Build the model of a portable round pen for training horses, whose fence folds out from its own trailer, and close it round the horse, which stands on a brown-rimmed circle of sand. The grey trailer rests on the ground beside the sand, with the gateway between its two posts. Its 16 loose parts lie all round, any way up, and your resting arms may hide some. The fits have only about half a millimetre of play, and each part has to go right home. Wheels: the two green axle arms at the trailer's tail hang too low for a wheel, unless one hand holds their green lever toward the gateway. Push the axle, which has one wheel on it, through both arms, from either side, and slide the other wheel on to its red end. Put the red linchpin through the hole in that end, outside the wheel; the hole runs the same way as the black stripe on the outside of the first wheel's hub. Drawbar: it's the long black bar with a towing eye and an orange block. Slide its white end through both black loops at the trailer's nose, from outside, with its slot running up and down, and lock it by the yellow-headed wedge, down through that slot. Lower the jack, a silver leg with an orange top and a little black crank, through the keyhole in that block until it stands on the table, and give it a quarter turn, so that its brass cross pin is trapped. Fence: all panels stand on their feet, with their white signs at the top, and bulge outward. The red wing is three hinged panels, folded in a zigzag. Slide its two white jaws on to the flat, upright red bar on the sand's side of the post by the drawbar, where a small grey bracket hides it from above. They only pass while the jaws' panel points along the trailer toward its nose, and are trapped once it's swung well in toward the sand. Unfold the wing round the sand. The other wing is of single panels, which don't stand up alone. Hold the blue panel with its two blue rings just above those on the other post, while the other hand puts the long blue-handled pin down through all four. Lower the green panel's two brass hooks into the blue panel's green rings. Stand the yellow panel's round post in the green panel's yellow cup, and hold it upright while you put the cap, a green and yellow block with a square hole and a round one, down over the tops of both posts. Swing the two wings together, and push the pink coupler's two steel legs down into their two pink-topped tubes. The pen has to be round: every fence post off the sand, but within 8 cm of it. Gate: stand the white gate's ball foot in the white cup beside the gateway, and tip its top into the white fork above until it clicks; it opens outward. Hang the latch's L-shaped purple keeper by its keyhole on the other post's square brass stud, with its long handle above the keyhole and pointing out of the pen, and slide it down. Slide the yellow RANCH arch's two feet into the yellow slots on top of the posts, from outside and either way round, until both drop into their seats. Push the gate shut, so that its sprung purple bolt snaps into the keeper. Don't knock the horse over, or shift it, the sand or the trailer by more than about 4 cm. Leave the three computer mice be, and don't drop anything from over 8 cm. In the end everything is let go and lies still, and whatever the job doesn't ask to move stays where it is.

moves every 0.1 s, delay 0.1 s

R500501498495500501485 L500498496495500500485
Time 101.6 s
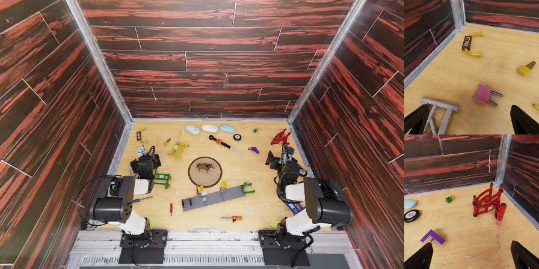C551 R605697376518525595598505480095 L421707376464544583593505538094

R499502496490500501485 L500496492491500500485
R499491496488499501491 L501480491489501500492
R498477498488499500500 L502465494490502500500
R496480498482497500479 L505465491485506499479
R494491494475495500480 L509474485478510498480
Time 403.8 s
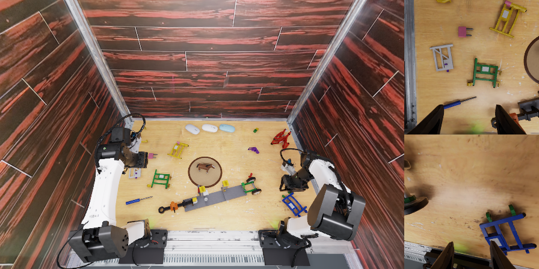C551 R605707326483598495598518511045 L431670347501592539600499500059

R529516469508459485500
R521514475504472488500
R514509489503483493500
R509506498502489496500
R507504504501494498500
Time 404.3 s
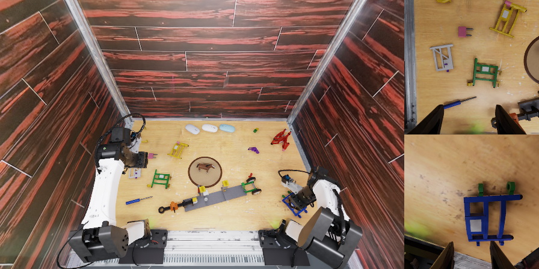C551 R612711313498600499588502548045 L431670347501592539600499500059

R505504505501496498500
R504504504
R504504504
R503504503
R501503502
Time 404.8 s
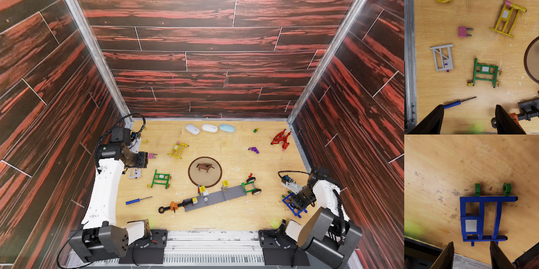C551 R613712314500600500586499552045 L431670347501592539600499500059

R501502501
hold
hold
hold
hold
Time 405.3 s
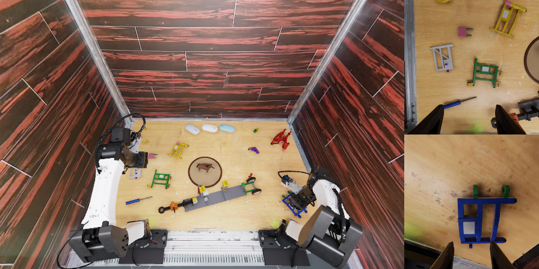C551 R614712315501600500585499552045 L431670347501592539600499500059

R500503500
R500506500
R500509500
R500509500500501500500
R501509501
R502508501
R502508502
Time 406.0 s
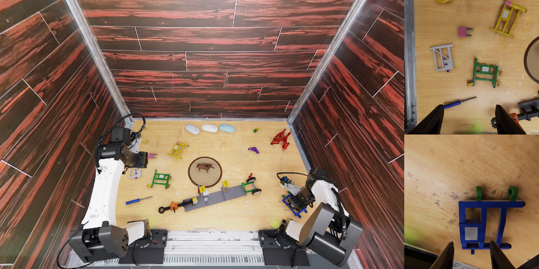C551 R613716314500600499585501552045 L431670347501592539600499500059

R502507502
R502507502
R501507502
R501508501
R501508501
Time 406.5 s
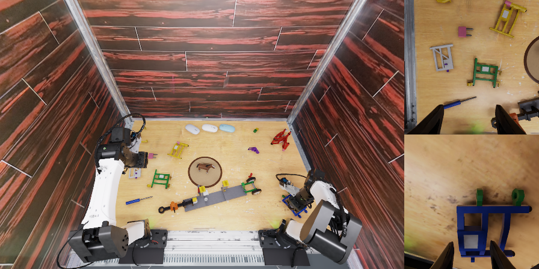C551 R613719314500600499585501552045 L431670347501592539600499500059

R501507501500501500500
R501505502
R501504501
R500504500
R500503500
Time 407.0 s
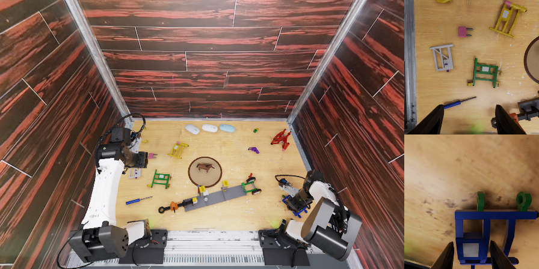C551 R613722314500600499585501552045 L431670347501592539600499500059

hold
hold
hold
R500500500500501500491
R500500500500501500491
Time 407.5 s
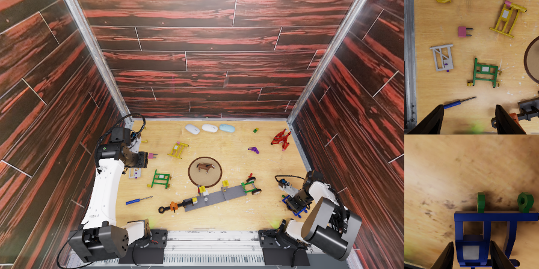C551 R613722314500600499585501552044 L431670347501592539600499500059

R500500500500501500479
R500500500500501500484
R500500500500500500487
R500500500500500500487
R500500500500500500487
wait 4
R497491497498501502490 L510497513507502503480
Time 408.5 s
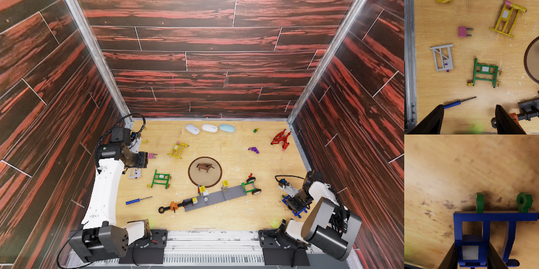C551 R613722314500600499586501552035 L431670347501592539600499500059

R494481493496502503490 L521494526514504507480
R496467505501506502490 L543491533522509507490
R499456519507509500490 L557488535527511505500
R500459547518515500490 L567484529529511501500
R496467567526520502490 L572481523530511498500
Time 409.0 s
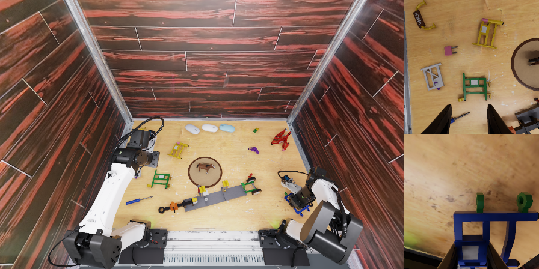C551 R614714317500600501589499546035 L448670353503585553598507483040

R485477580530523507490 L574478513530510493500
R480480589533524511490 L573477504528510489500
R472477592534523516490 L570475494526509486500
R467473592534522519490 L568474487523509483500
R459467589533520524490 L555481482517509485500
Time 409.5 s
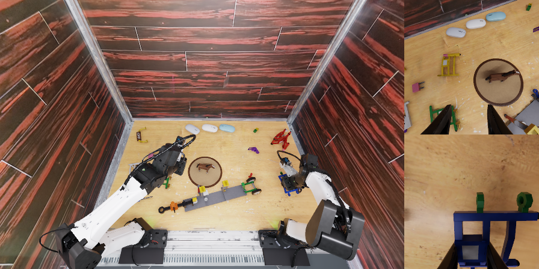C551 R607710341497596529597497522035 L480666350525565572592508461040

R454462586532518527490 L542488480512508488500
R447457580530515531490 L522491490508503492500
R442453575528513533490 L510492499505499494500
R436449568525509535490 L502492505504497496500
R432446562523507537490 L501494505503497497500
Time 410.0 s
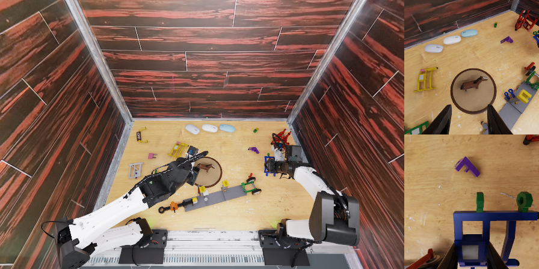C551 R588705364478581555597523505035 L494664343540554574587503451040

R428442553520504539490 L500495505502497497500
R425440545518502540490 L500495505502498497500
R423437536515499541490 L500496504502498498500
R421435529513496542490 L501498502
R421433519510493542490
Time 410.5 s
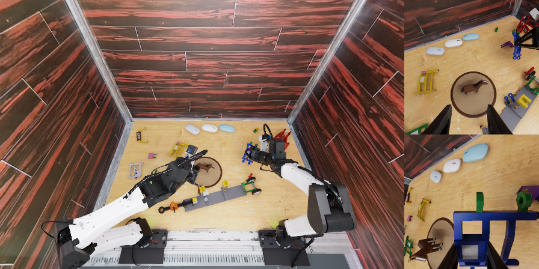C551 R561695377451559564579561504035 L494663344540552576588502452040

R421432511508491542490
R421431501505488542490 L500502500
R422431494503486541490 L500502500
R425431485500483540490
R428431478498481539490
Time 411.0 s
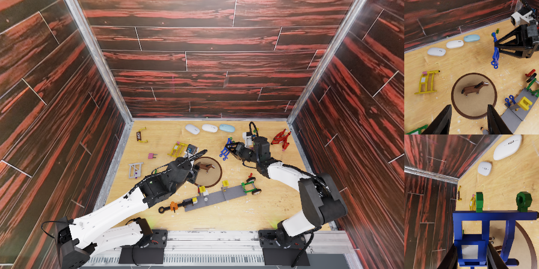C551 R531683376424533556543590505035 L494662344539551577588502453040

R433433470497479537490
R436435463497477535490
R447448463499479529490
R456460466501481524490
R472480478503487516490
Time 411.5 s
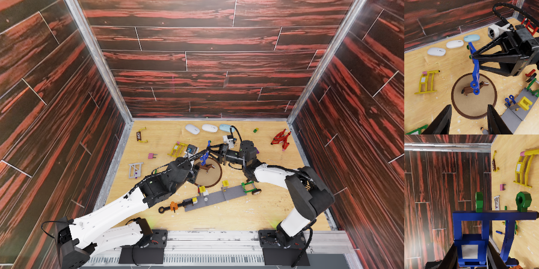C551 R506673364406509533508600496034 L494662344539551577588502453040

R484497486504492510490
R493496493506496507490
R496491495507497506490
R496482495509497506490
R496480495509497506490
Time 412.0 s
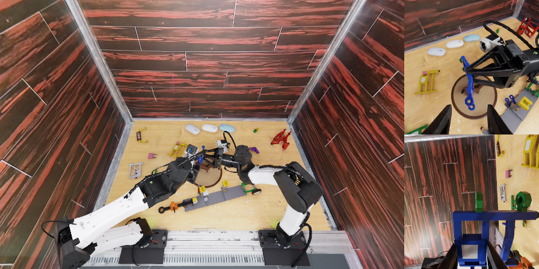C551 R501676360404504526502600491034 L494662344539551577588502453040

R496482495509498505490
R497483496508498505490
R497485497507498504490
R498488498506499503490
R499492499504499502490
